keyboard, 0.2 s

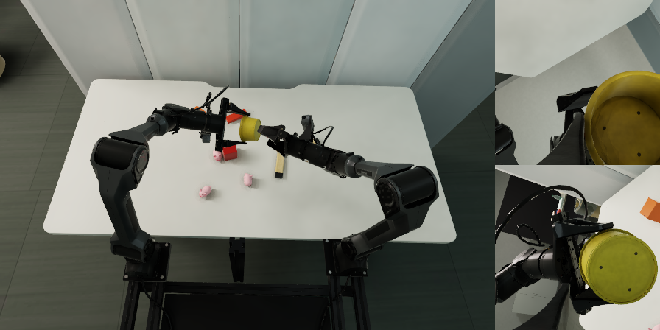R 74 765 500, -85 20 49, 32 93 18, 99. L 3 776 535, 93 37 8, 12 -48 87, 81. Camera 1021, 2 88 47, 100 -2 0

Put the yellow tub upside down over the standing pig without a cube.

R> a9 f2 w7 L> x12
